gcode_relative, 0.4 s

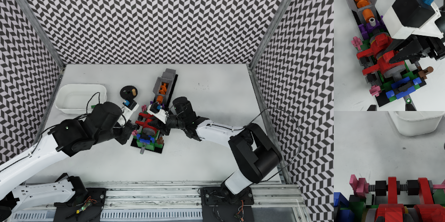R 287 18 125, 24 86 -44, 96 -27 0, 14. L 214 81 240, 55 -45 -71, -64 -77 0, 25. Camera -119 -39 880, 52 -1 -85, -1 -100 1

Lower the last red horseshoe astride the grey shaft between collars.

T1 G91 G1 X0.3 Y0.2 Z-7.1 A0.0 B0.0 C0.0 S0.0
T2 G91 G1 X0.0 Y0.0 Z0.0 A0.0 B0.0 C0.0 S24.8
